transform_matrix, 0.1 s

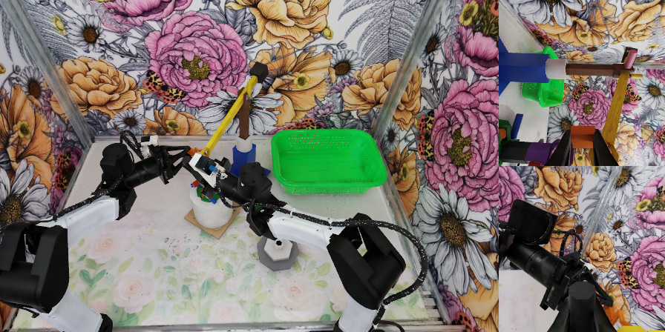R 351 87 306, 51 85 13, 77 -52 37, 20. L 431 113 260, 58 -82 -4, 4 -2 100, 21. Camera -145 -50 876, 65 -1 -76, -2 -100 0
right matrix: -0.382 0.772 0.508 0.351 0.092 -0.515 0.852 0.087 0.919 0.373 0.125 0.306; gripper: 0.020
left matrix: 0.817 0.043 0.575 0.431 0.576 -0.023 -0.817 0.113 -0.022 0.999 -0.043 0.260; gripper: 0.021

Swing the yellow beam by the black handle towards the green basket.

right matrix: -0.380 0.773 0.507 0.351 0.093 -0.514 0.853 0.087 0.920 0.371 0.124 0.306; gripper: 0.000
left matrix: 0.817 0.038 0.575 0.431 0.576 -0.025 -0.817 0.113 -0.017 0.999 -0.042 0.258; gripper: 0.000
